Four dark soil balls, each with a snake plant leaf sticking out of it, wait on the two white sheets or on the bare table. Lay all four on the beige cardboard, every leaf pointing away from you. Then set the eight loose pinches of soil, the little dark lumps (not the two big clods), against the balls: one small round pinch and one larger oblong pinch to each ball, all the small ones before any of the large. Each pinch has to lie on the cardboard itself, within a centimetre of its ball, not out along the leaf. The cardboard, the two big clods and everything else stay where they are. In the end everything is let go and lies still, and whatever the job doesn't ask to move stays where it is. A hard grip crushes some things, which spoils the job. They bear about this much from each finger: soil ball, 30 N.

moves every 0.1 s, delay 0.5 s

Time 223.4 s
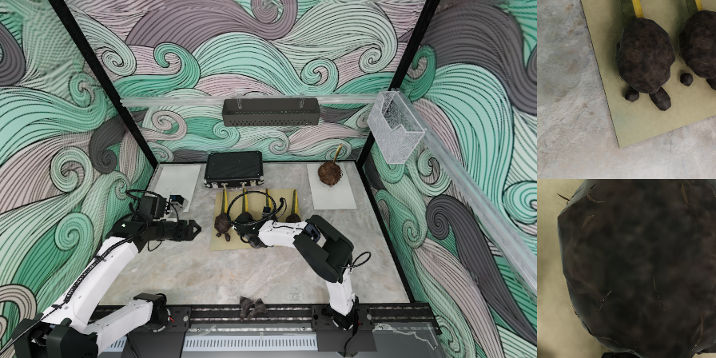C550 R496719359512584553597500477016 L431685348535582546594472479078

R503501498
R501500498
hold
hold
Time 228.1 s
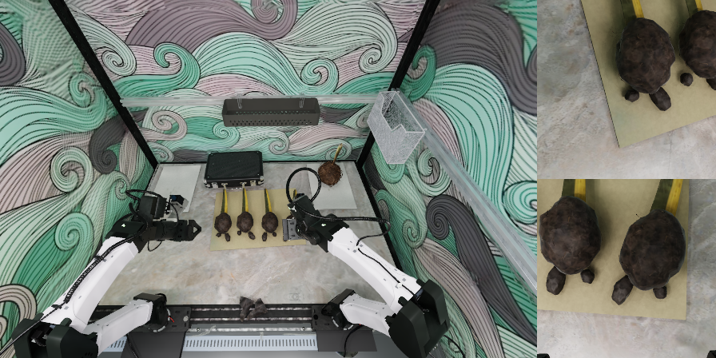C550 R524685348484584552599511512078 L431685348535582546594472479079

done
